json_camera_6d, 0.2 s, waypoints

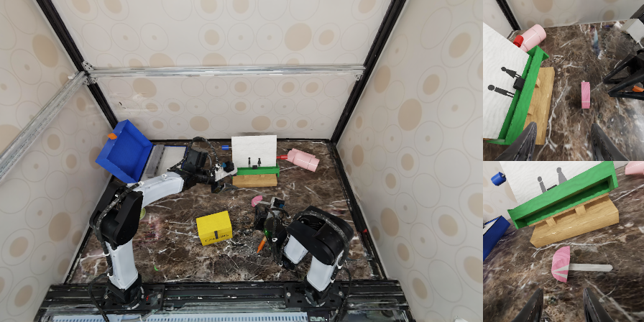R 84 199 913, -23 -51 83, 89 23 39, 41. L -30 81 893, 87 18 46, 10 85 -51, 55. Camera 897, 0 -64 -77
{"right": {"position": [0.084, 0.199, 0.913], "rotation": [0.388, -0.831, -0.399, 0.893, 0.232, 0.385], "gripper": 0.041}, "left": {"position": [-0.030, 0.081, 0.893], "rotation": [0.489, -0.489, -0.723, 0.098, 0.854, -0.511], "gripper": 0.055}}

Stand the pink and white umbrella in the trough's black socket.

{"right": {"position": [0.083, 0.192, 0.911], "rotation": [0.399, -0.817, -0.417, 0.892, 0.239, 0.384], "gripper": 0.041}, "left": {"position": [-0.030, 0.083, 0.894], "rotation": [0.492, -0.499, -0.713, 0.105, 0.847, -0.521], "gripper": 0.056}}
